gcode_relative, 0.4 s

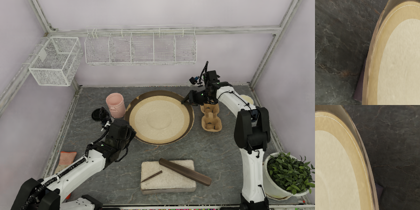R 507 -91 131, 22 74 -63, 33 -67 -67, 3. L 332 176 142, 77 -16 -62, 41 -61 67, 3. Camera -115 37 877, 63 1 -78, -1 -100 -2

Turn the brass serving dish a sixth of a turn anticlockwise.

T1 G91 G1 X0.4 Y0.4 Z-5.4 A0.0 B-0.2 C0.2 S42.6
T2 G91 G1 X-0.6 Y-0.5 Z-5.8 A0.2 B0.2 C-0.3 S42.7
